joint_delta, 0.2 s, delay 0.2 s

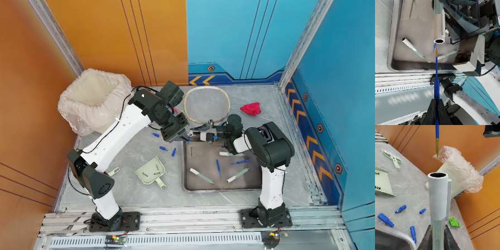R joints 19 117 46 70 -66 -45, 344 -23 149, 8 100 -1, 72 -5 69, 14. L joints -40 103 111 -80 26 -66, 244 2 265, -7 -51 -86, 39 -81 44, 5. Camera -120 -8 912, 55 1 -84, -2 -100 -2

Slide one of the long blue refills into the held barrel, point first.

R500500500500500500486 L499516502510501499495
